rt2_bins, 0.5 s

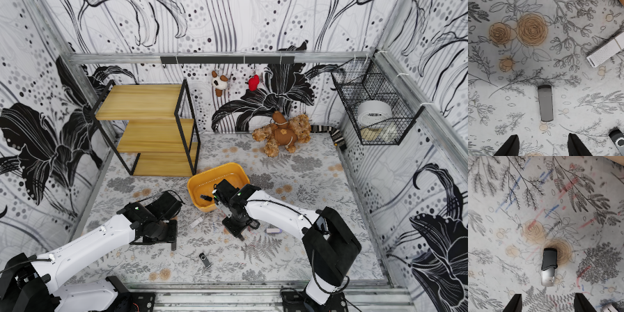R 226 -62 76, 10 11 -99, 70 -72 -1, 44. L 193 175 84, 21 0 -98, 4 -100 1, 44. Camera -111 -72 883, 63 2 -78, 0 -100 -3

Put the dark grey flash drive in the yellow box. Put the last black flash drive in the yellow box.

0 124 126 116 128 128 123 133 126 127 114 127 131 135 134
